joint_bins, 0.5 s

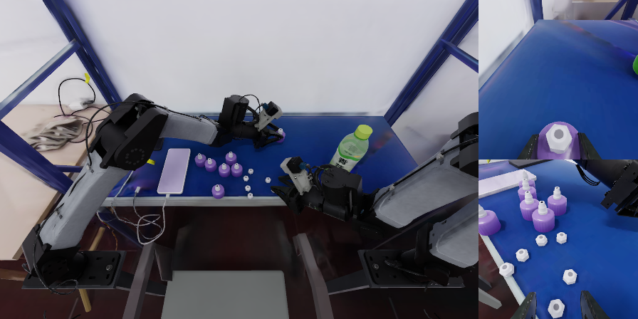R joints 57 99 13 61 7 3, 210 -107 43, 59 70 -41, 77 -64 1, 39. L joints -44 149 104 22 34 14, 405 -129 49, 15 -94 -31, -99 -15 -1, 32. Camera -83 4 550, 60 0 -80, 0 -100 -1

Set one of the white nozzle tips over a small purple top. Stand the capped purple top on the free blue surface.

128 128 128 128 129 128 107 128 132 131 129 128 128 74
